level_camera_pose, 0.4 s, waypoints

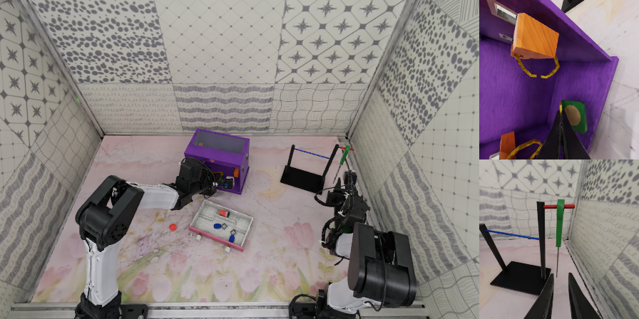R 351 723 490, 24 11 96, 97 -11 -23, 21. L -80 813 580, 50 52 69, 5 78 -62, 2. Camera 884, 0 78 63, 100 -1 0
R588681372524511596597489477021 L480703395550552569505578438002

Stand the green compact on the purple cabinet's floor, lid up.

R588681372524511596597489477022 L480707397550553568504577437000
